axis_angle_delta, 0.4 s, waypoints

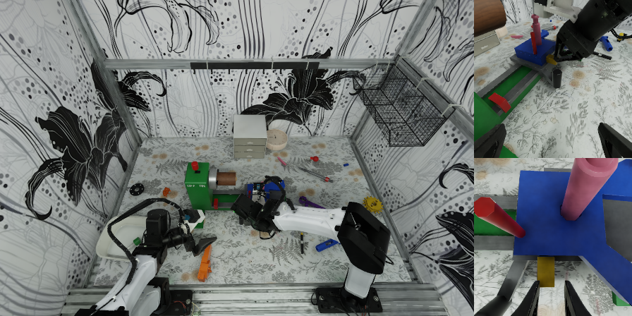R 282 -23 75, 58 -4 -81, -3 -100 3, 28. L 210 162 108, 43 -83 -37, -89 -46 0, 95. Camera -125 60 884, 64 -1 -77, -1 -100 0

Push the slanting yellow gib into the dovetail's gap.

right position: -0.2 0.4 1.5; rotation: 0.73 -0.69 0.02 1.5; gripper: 2.7
left position: -0.1 0.0 0.0; rotation: 0.80 0.36 -0.47 0.6; gripper: 9.5
